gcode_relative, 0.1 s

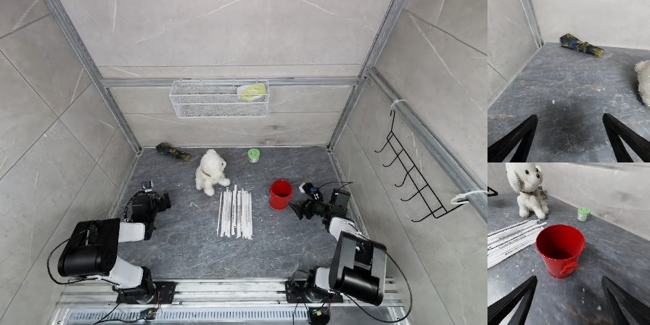R 331 -289 114, 70 58 -42, 67 -74 7, 93. L 375 352 70, 88 17 -45, 19 -98 0, 94. Camera -122 -55 891, 65 0 -76, 0 -100 -1

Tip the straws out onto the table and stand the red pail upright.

T1 G91 G1 X-0.4 Y-0.5 Z0.8 A-0.1 B0.3 C0.0 S93.8
